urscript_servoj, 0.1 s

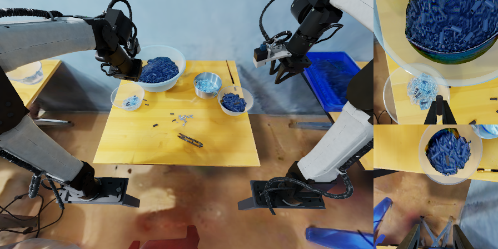R joints 0 106 104 -89 -8 -96, 337 -285 191, -2 13 -99, 99 11 0, 41. L joints -16 97 76 -46 -4 -6, 384 212 135, 39 -4 -92, -15 -99 -2, 8. Camera -79 0 551, 52 2 -85, 2 -100 -1
servoj([0.0056, 1.8554, 1.8237, -1.5533, -0.1356, -1.6783]) # right
rq_move(145) # right
servoj([-0.2772, 1.6934, 1.3275, -0.8087, -0.0694, -0.1115]) # left
rq_move(234) # left

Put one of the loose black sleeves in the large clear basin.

rq_move(142) # right
servoj([-0.2516, 1.8292, 1.5278, -0.8801, -0.0258, -0.0527]) # left
rq_move(255) # left
